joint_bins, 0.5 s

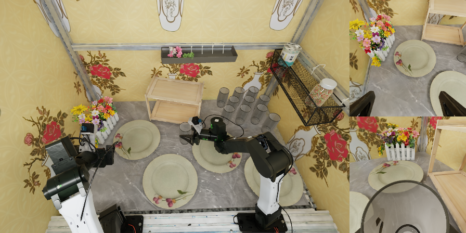R joints 26 113 56 42 -44 -10, 398 12 131, 33 92 -19, 94 -34 -2, 64. L joints 29 46 73 -70 25 20, 203 336 320, 79 -3 -61, -4 -100 1, 89. Camera -125 61 887, 64 0 -77, -2 -100 -1

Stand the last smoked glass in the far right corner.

102 101 107 121 144 133 66 128 128 128 128 128 128 254
